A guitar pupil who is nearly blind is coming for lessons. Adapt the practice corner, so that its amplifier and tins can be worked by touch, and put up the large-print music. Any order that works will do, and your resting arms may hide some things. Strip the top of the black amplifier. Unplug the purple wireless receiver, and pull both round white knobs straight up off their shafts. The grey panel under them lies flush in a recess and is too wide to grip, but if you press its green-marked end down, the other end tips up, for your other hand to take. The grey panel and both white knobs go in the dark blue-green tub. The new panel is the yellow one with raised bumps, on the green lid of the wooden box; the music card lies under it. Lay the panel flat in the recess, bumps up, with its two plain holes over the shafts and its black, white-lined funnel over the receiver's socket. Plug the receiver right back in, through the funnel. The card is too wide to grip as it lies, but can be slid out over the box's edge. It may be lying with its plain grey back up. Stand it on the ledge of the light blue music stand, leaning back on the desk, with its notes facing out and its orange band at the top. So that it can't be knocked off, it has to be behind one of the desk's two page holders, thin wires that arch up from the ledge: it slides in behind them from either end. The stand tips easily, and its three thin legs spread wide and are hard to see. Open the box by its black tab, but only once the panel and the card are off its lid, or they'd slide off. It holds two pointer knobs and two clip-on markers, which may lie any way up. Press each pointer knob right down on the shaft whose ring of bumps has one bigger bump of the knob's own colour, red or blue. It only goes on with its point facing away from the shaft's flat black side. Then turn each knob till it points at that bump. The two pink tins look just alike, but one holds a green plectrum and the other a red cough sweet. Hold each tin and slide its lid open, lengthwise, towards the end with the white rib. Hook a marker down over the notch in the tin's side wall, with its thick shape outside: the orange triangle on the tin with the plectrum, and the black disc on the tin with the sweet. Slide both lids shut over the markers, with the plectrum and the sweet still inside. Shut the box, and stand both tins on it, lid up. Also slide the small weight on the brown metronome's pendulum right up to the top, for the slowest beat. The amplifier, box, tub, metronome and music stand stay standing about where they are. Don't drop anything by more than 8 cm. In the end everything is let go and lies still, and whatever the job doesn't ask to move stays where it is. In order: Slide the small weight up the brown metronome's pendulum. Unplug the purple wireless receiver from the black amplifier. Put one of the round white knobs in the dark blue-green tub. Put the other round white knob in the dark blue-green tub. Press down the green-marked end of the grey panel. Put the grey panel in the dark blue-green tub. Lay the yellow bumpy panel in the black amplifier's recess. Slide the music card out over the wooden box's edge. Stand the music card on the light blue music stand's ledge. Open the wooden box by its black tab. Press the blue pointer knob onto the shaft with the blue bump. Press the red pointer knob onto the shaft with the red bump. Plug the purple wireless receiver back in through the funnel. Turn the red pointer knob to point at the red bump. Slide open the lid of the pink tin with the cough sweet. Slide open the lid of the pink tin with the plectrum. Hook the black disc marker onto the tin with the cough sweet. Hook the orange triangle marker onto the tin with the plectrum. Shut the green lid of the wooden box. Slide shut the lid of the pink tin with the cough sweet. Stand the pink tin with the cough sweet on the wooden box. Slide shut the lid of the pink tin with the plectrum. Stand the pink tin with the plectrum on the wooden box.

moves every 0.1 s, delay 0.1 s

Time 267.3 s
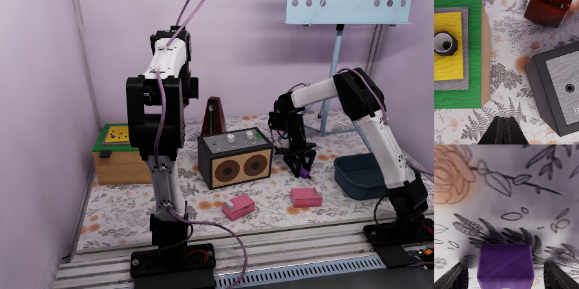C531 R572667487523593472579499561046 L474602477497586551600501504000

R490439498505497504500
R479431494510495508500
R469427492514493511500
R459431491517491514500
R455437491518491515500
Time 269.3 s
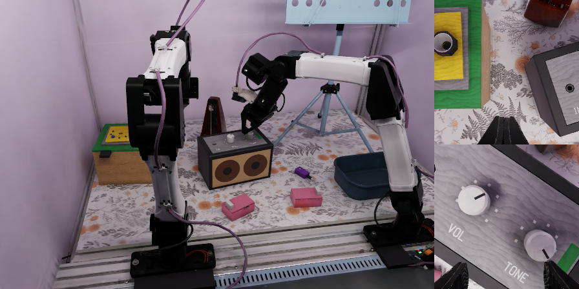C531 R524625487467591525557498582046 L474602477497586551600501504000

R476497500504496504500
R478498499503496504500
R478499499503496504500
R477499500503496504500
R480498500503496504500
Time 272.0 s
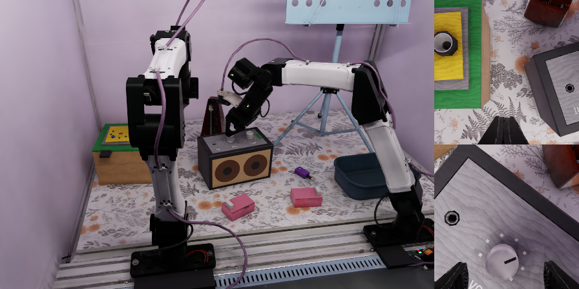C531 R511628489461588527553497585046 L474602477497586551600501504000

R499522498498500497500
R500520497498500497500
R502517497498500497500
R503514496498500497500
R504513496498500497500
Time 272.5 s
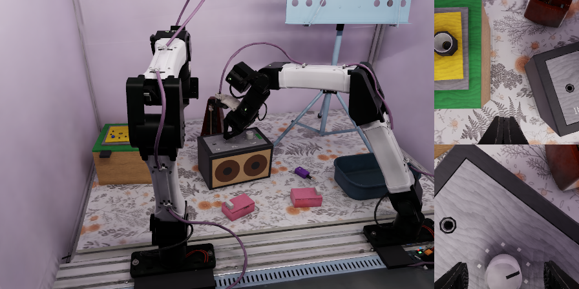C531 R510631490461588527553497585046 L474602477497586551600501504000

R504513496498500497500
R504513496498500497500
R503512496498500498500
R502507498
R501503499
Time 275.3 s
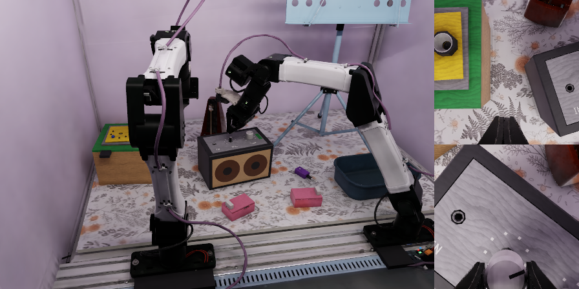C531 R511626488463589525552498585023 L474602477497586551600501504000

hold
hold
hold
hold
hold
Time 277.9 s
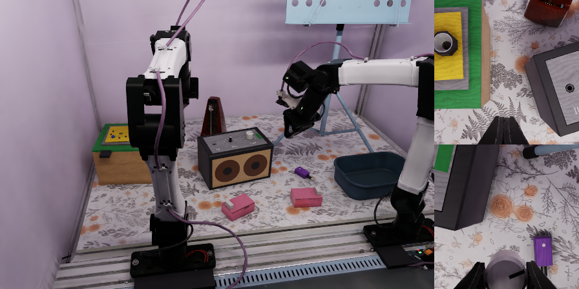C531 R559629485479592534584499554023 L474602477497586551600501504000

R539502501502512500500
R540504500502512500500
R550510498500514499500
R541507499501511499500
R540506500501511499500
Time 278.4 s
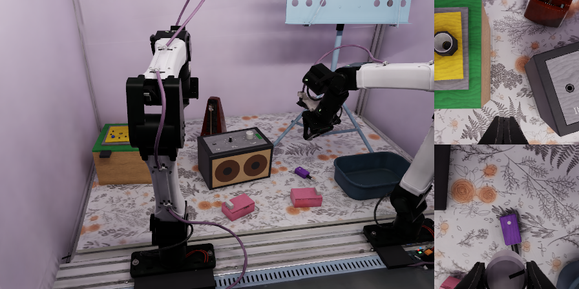C531 R574631485485592537591499541023 L474602477497586551600501504000

R541508498501511499500
R549512496500513498500
R539509497500510499500
R537508497501510499500
R540511497500510499500
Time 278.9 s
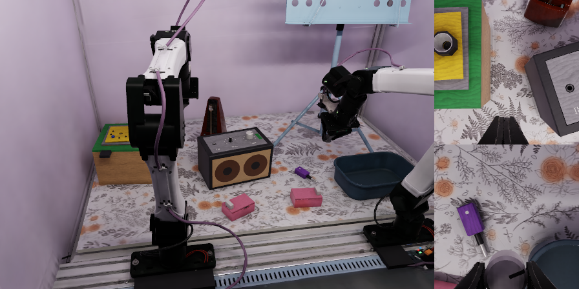C531 R587632485490592538596499528023 L474602477497586551600501504000

R548516494499512499500
R538512496500509499500
R534511495500507499500
R535512496500506499500
R543516495499508499500
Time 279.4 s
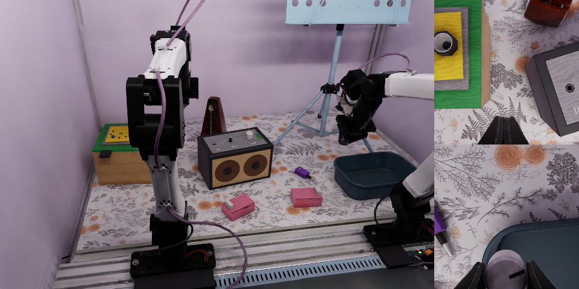C531 R601635485497592539599498513023 L474602477497586551600501504000

R534513495500506499500
R532513495500505500500
R532514495500505500500
R538516495500507500500
R536515495500506500500
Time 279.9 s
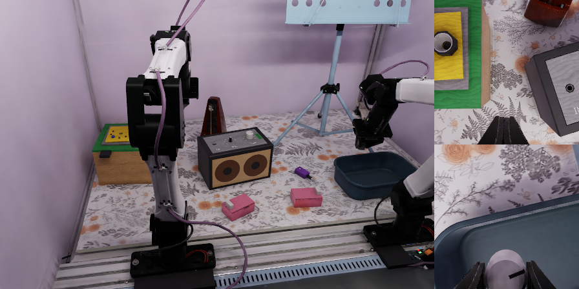C531 R616639484503593537600498498023 L474602477497586551600501504000

R528513496500504500500
R523512497501502500500
R522512496500502500500
R523513495500503500500
R523513495500503500500
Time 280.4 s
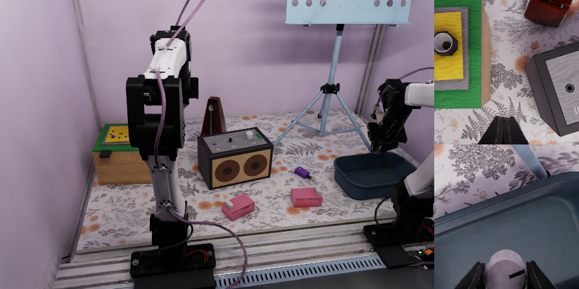C531 R628642484507593536599497487023 L474602477497586551600501504000

R523514496500503500500
R523515495499503500500
R515513496
R507512496
R500510497500497501500
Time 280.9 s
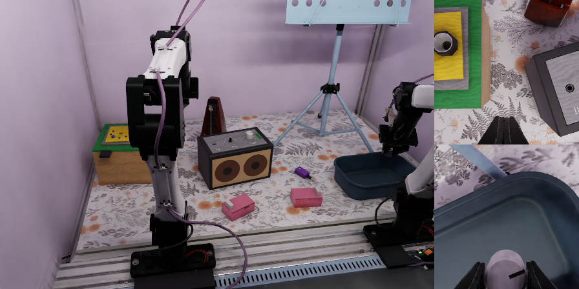C531 R637644483510593536598497479023 L474602477497586551600501504000

R499509496500497501500
R499522496499497501500
R500535495
R500531496
R501529500
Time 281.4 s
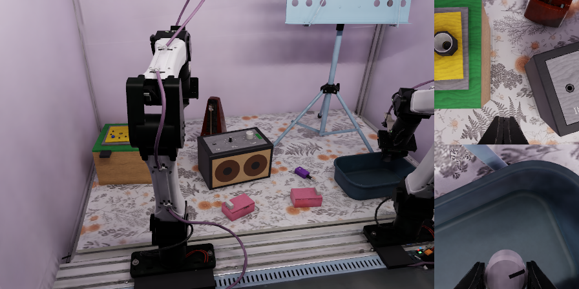C531 R636651482509594534598498481023 L474602477497586551600501504000

R502523505503499500500
R502525504503499499500
R501519501
R501515502
R502512503503499500500
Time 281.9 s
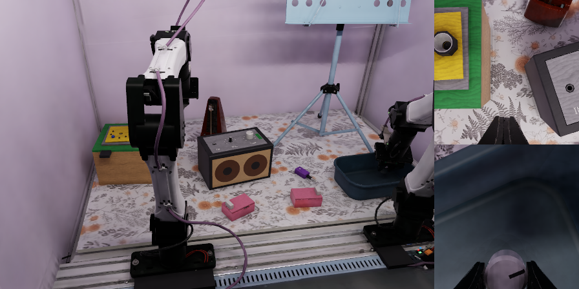C531 R636659482509594533598498481023 L474602477497586551600501504000

R502515501
R501516498
R501514499
R501512499
R501512499
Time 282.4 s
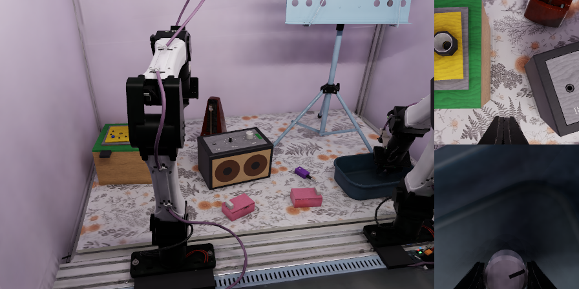C531 R636663483509593535598498481023 L474602477497586551600501504000

R501511498
R500509498
R500506498
R500504498
R500504497
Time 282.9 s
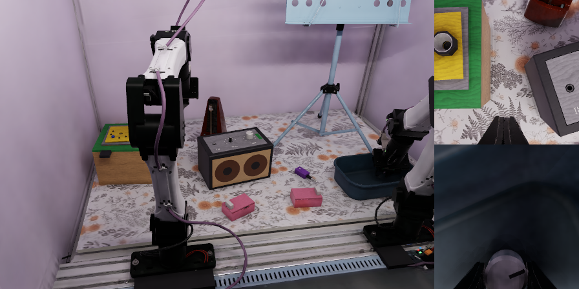C531 R636666483509593536598498482023 L474602477497586551600501504000

R500504496
R500504496
R500504496
R500503497
hold
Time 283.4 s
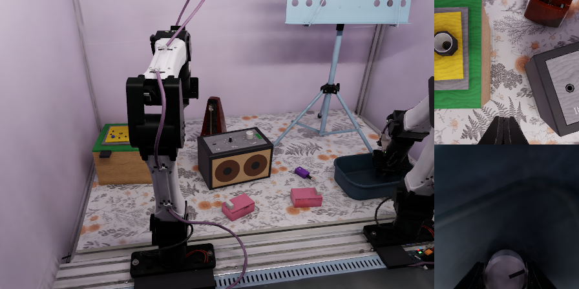C531 R636666482508593535598498482023 L474602477497586551600501504000

hold
hold
hold
R501500500500500500517
R501500500500500500517
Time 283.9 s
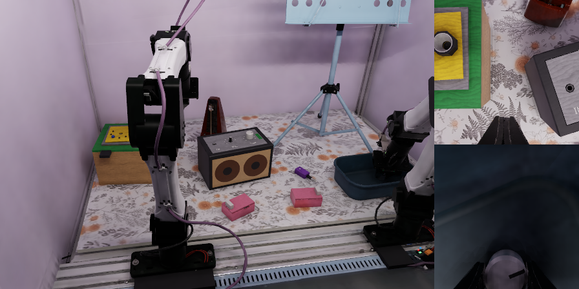C531 R636667482508593535598498482025 L474602477497586551600501504000

R500500500500500500513
hold
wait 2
R499481500
R500461500
R494443501500499500508
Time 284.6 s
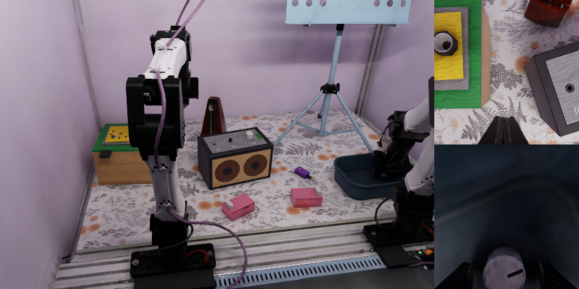C531 R636666482508593535598498482040 L474602477497586551600501504000

R488432505501497499508
R474448500498493500505
R461468493494490500500
R460483490492490500500
R460486493493491500500
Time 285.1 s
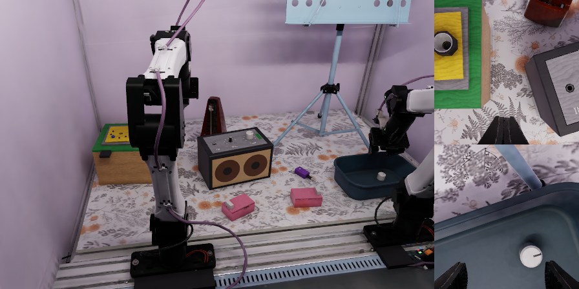C531 R628647485504592539600499493047 L474602477497586551600501504000

R461483499496492499500
R459483502497492499500
R458485503498491498500
R459485503498492498500
R460485504499492498500
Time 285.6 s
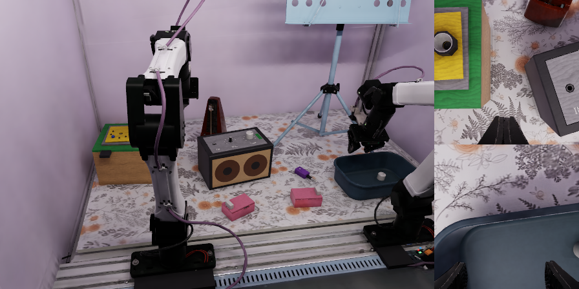C531 R610643484497594534599499512047 L474602477497586551600501504000

R459483505499492498500
R459483506499491498500
R458483506499491498500
R458484506499491498500
R458484504499491498500
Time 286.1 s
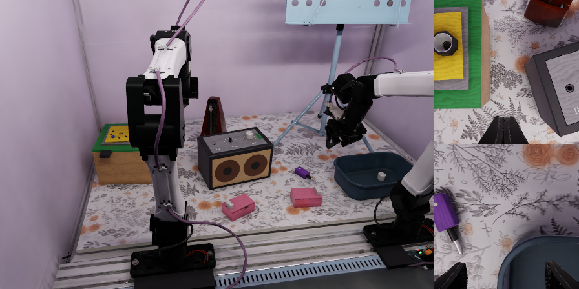C531 R593639486491595531596499529047 L474602477497586551600501504000

R458484504500490498500
R458484504500490498500
R458484504500490498500
R457484504500490498500
R457485504499489498500
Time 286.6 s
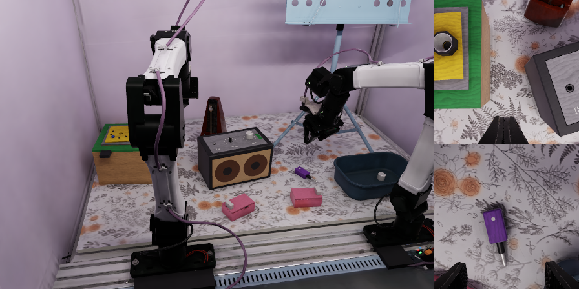C531 R575635488486595528590499544047 L474602477497586551600501504000

R457485503499488497500
R457485503499487497500
R456485501499486497500
R456485499499486497500
R456485499499485497500
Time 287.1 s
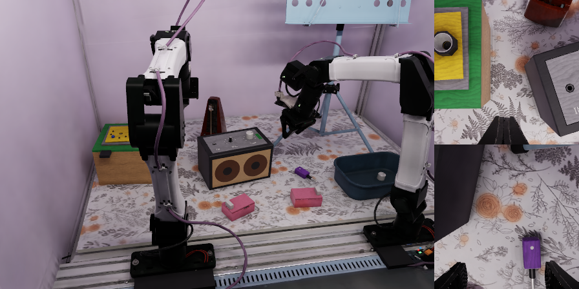C531 R557632491484595526582499558047 L474602477497586551600501504000

R456486498499485497500
R459487497498485497500
R464489496498487497500
R474491494498489497500
R480492493498491497500
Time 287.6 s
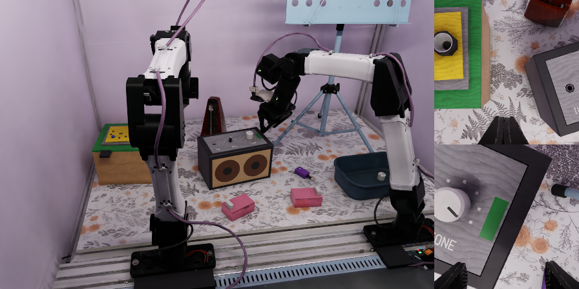C531 R540628494480595523571498570047 L474602477497586551600501504000

R484493492498492497500
R484492493498493498500
R485493493498493498500
R488494492498494498500
R490494493499494498500
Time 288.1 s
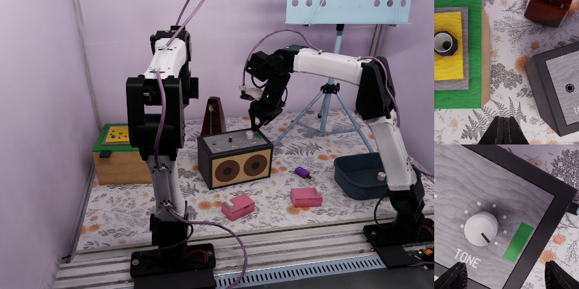C531 R533627494480596521566498575047 L474602477497586551600501504000

R491495492499495498500
R490494493499495499500
R489494493499495499500
R492495493499496499500
R495496492499497499500
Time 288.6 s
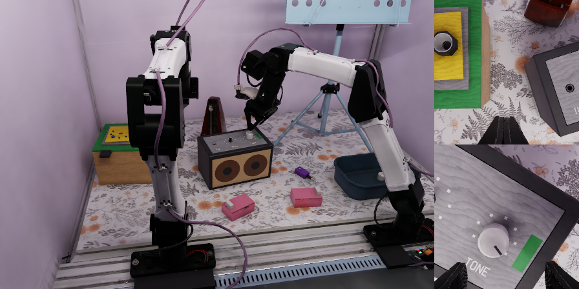C531 R530626494480596520563498578047 L474602477497586551600501504000

R498496491
R498496492
R498495493
R498495493
R497495494
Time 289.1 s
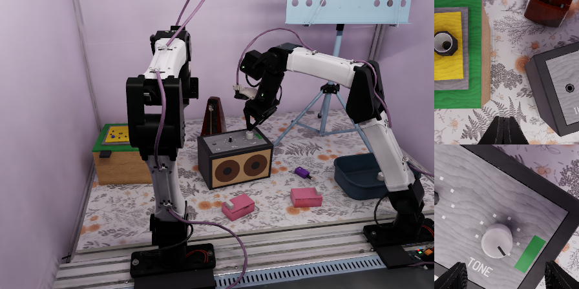C531 R529626493480596519562498579047 L474602477497586551600501504000

R498497496
hold
R501502500
R501502501
hold
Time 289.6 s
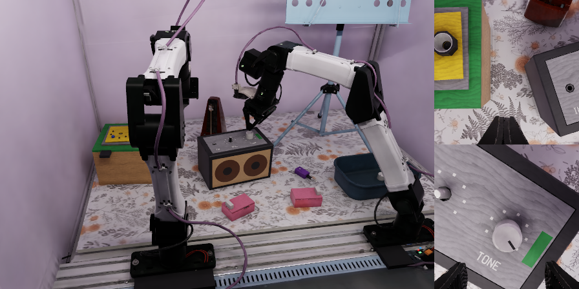C531 R529625492480596518561498580047 L474602477497586551600501504000

hold
R498509503
R497515504
R496520505
R496519504
R495515505
R495513506
R496514505
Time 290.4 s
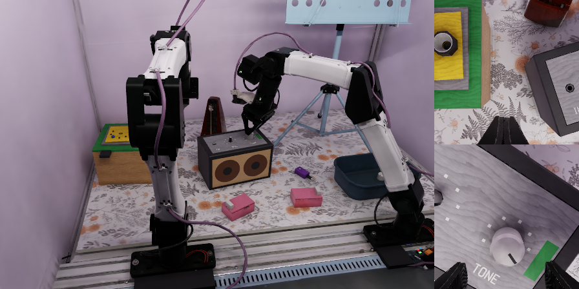C531 R528629493480596518561498580047 L474602477497586551600501504000

R497515504
R497515504
R496514504
R497513504
R498510503
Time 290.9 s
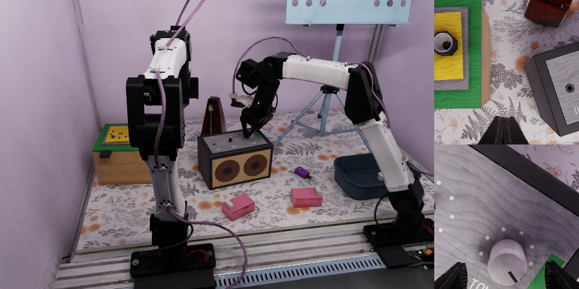C531 R527633493480596518560498580047 L474602477497586551600501504000

R499508503
R499506502
R499505502
R500505502
R500506502
R500505501
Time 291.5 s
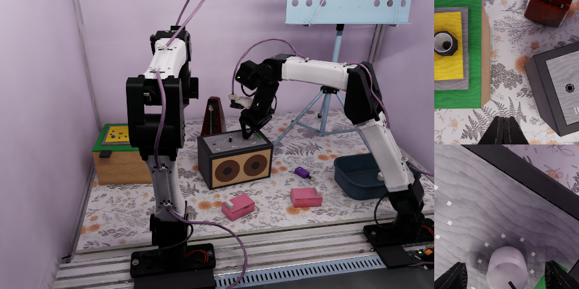C531 R526634494480596518560498580047 L474602477497586551600501504000

R501504501
hold
hold
hold
hold
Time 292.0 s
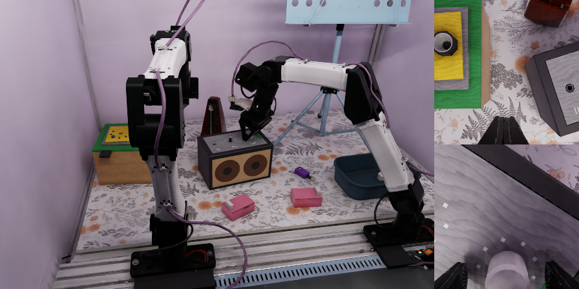C531 R526635494480596518560498580047 L474602477497586551600501504000

R501499500500500500471
R501499500500500500471
R501499500500500500482
hold
hold
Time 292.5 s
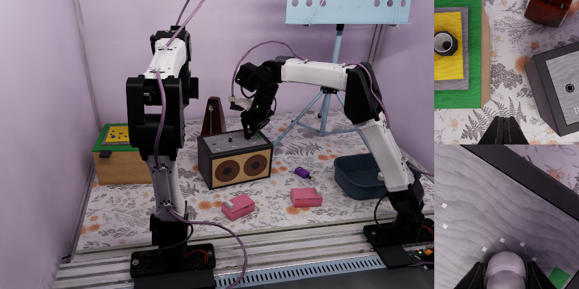C531 R526635494480596518560497580023 L474602477497586551600501504000

hold
R500490499500500500506
R500481499
R500472499
R500466500
R501473500
R504487498
R506499496497500497500
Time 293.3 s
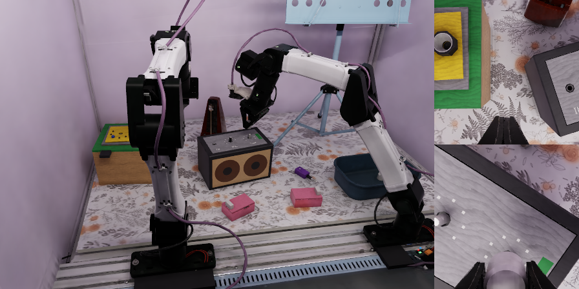C531 R525626495477595520560498580023 L474602477497586551600501504000

R504502497498500497500
R502500499
R501497500
R501496501
R500496501
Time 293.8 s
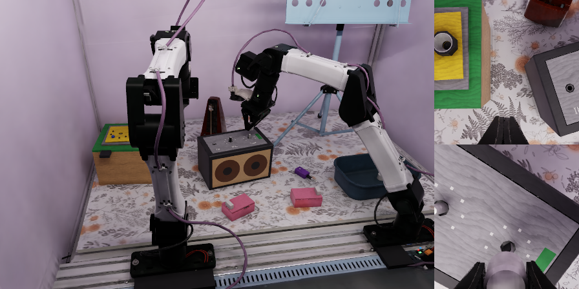C531 R526627494480596517560498580023 L474602477497586551600501504000

hold
hold
hold
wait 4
R506501499501502502500 L513505504499502499500
R512503498503504503500 L527510508498505499500
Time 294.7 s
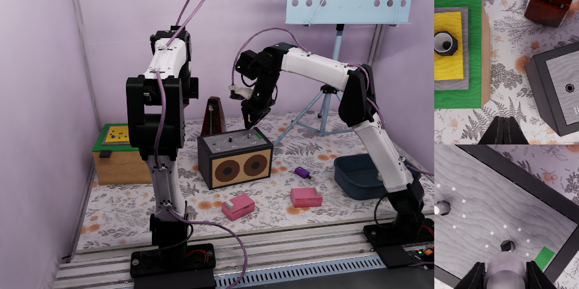C531 R526626494480596518560498580023 L474602477497586551600501504000

R517503497504505505500 L539515512497507499500
R511490500506505507500 L531513511498505499500
R511484504508506509500 L529512513499503499500
R511487507509507510500 L529510514500502499500
R517493504508508509500 L537513517499504500500
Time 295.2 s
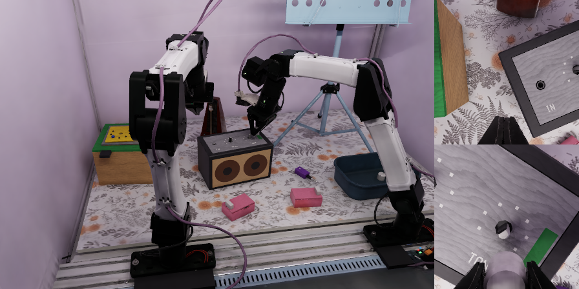C531 R531630491480596518561498579023 L486607480503588547600500494000

R512489505507507508500 L531510515499503500500
R514487505509509510500 L530507516500503499500
R520490504510510511500 L531503517502503499500
R531496500509512511500 L539503520502504499500
R522490504509511510500 L533502516502503499500
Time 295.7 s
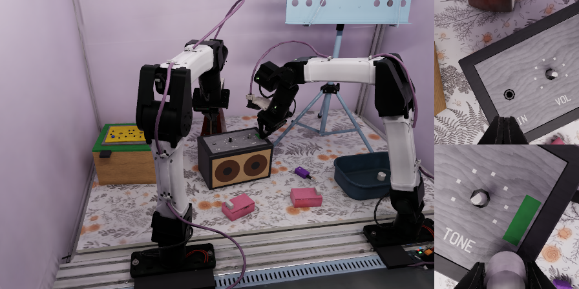C531 R540633489477594524566497575023 L498614483505591541599500487000

R520488507510511511500 L532505516501503499500
R522492506510512510500 L531504516501503499500
R534500501509513509500 L539505519501505499500
R527496503508512508500 L533504516501504499500
R526494505509512509500 L533506514501504499500
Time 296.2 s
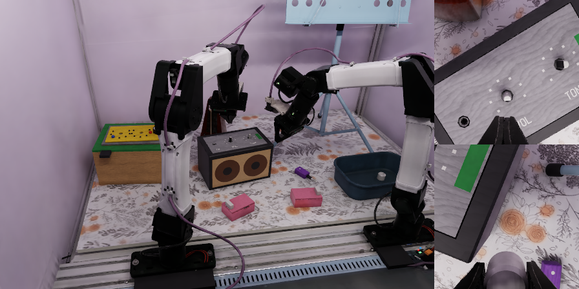C531 R551635487475591532574497567023 L511618488508592538598500479000

R527495504509513508500 L533506515501503499500
R537502500508514507500 L541506518501505499500
R529499502507512506500 L534505514501504499500
R530498503507512506500 L530507512500503500500
R532499502506513506500 L526505510500502500500
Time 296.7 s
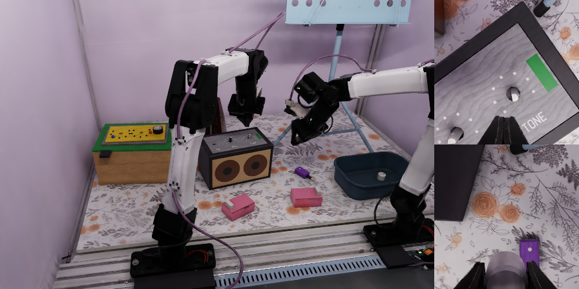C531 R563636486475588541581496558023 L524624492510593535596500471000

R539505499505514505500 L529504512500503500500
R544505497504515503500 L523511507
R543505498503515503500 L512517502
R542506497502515502500 L504517500
R544508496500515502500 L502512501
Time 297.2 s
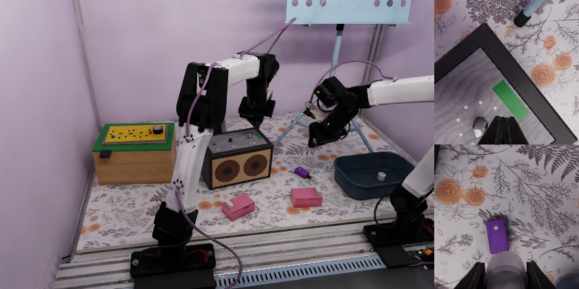C531 R578638485480586546589497546023 L532627495511593534595501468000

R545510494499515501500 L502509501
R545511492498514500500 L502503501
R545513489495514500500 L502503501
R545515487492513499500 L501503500
R543515487491511499500 L501503500
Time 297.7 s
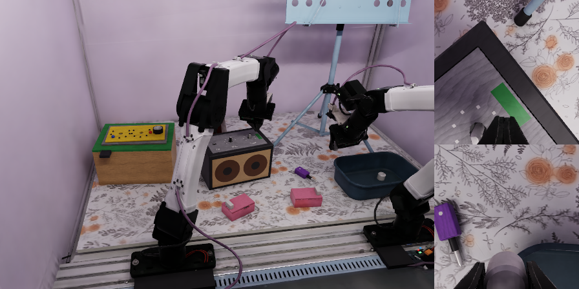C531 R596640485489587548596497528023 L532629496511593534595501468000

R542517484489510499500 L501503500
R541519482488509499500 L501502499
R534517483489507500500
R531520483488506500500
R530524483487506500500
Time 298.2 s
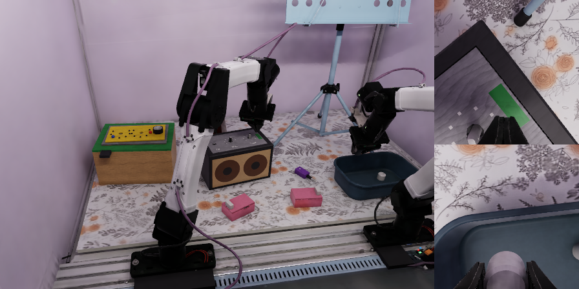C531 R613643483499592539599497511023 L533630495511593534595500469000

R524534484488504500500
R518541486489503501500
R506542488493500501500
R501536496
R499529501
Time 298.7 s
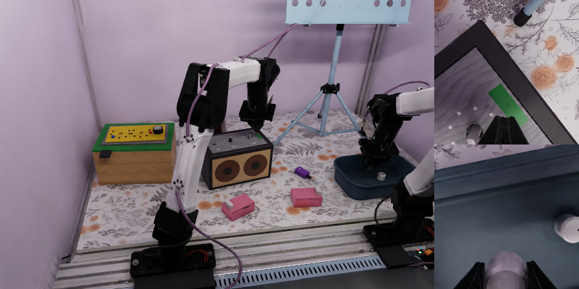C531 R621655478503597525600496505023 L533630495511593534595501469000

R498518504504499502500
R498516504504499502500
R498514503503500502500
R498516500
R499516498
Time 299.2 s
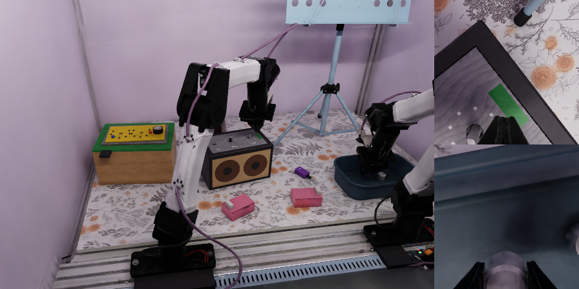C531 R621661479502596527600496506023 L533630495511593534595501469000

R499515498
R499514499
R499514499
R498512498
R499509497
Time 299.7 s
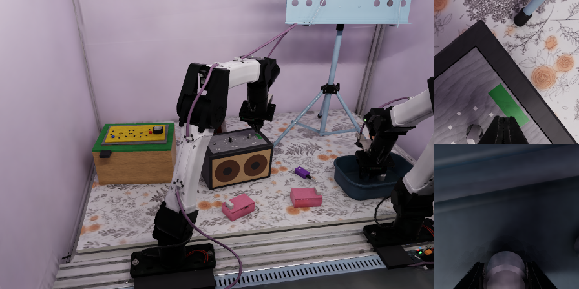C531 R621665479502596526600496506023 L533630495511593534595501469000

R499507497
R498506497
R499506496
R499506495
R499505495
